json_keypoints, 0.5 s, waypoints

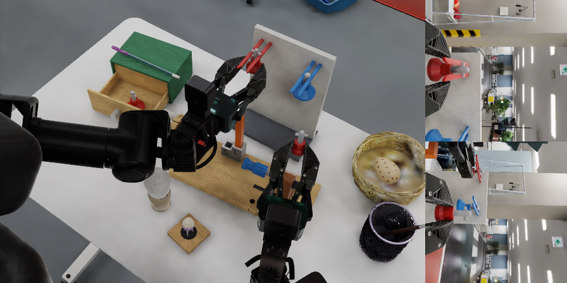R 530 -145 230, 93 34 11, 34 -94 0, 19. L 661 38 227, 100 5 5, 5 -100 0, 33. Camera 18 -325 967, 47 34 -81, 59 -81 0
{"right": {"points": [417.7, -185.0, 216.5, 523.2, -126.1, 229.9, 536.5, -163.0, 229.9]}, "left": {"points": [541.0, 32.6, 220.5, 661.9, 11.5, 226.7, 659.4, 64.9, 226.7]}}

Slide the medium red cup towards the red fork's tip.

{"right": {"points": [417.7, -185.2, 216.5, 526.4, -135.3, 229.9, 533.2, -154.1, 229.9]}, "left": {"points": [545.4, 32.6, 220.3, 665.6, 29.1, 226.8, 664.6, 49.0, 226.8]}}
